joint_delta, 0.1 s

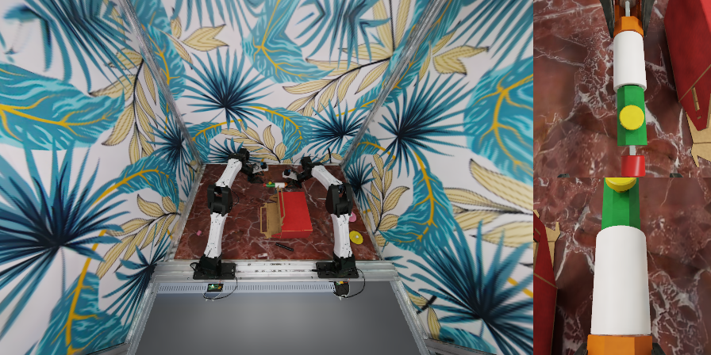R joints 12 135 117 -58 -44 -72, 470 -88 98, 1 72 -70, 100 -2 -1, 33. L joints -12 139 137 -72 46 74, 480 74 153, 1 -74 -68, -100 2 -3, 56. Camera -105 62 890, 63 -2 -78, -1 -100 2

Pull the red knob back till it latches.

R500500500500500500467 L502510503479480502501
